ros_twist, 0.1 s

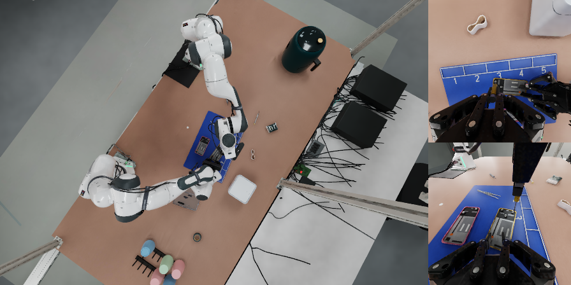R 479 -86 25, -19 69 -70, 97 26 -1, 30. L 507 19 99, 1 0 -100, 2 -100 0, 15. Camera 513 -136 1423, -7 10 -99, 84 54 0

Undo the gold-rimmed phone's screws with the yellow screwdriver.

right_twist: {linear: {x: 0.001, y: 0.000, z: -0.011}, angular: {x: 0.00, y: 0.00, z: 0.00}}
right_gripper: {position: 0.030}
left_twist: {linear: {x: 0.001, y: 0.000, z: -0.006}, angular: {x: 0.00, y: 0.00, z: 0.00}}
left_gripper: {position: 0.000}
